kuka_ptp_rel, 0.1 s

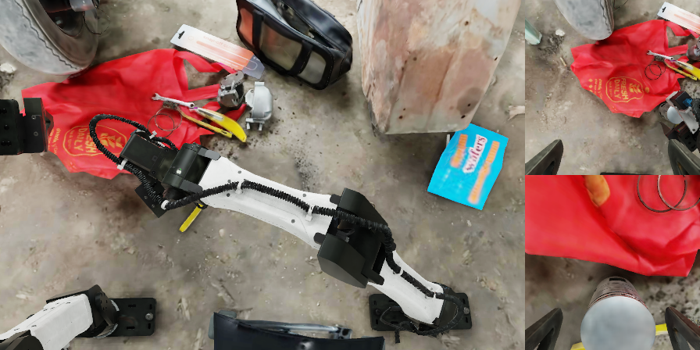R joints 65 139 125 -56 9 22, 260 178 60, 28 24 -93, 66 -75 1, 94. L joints 13 76 99 -84 5 11, 270 361 312, 49 3 -87, 3 -100 -1, 94. Camera 32 38 834, 29 -5 -96, -2 -100 4

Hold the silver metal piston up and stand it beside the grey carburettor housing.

R: PTP_REL {A1 0.04, A2 -0.05, A3 -0.06, A4 0.03, A5 0.02, A6 0.04}
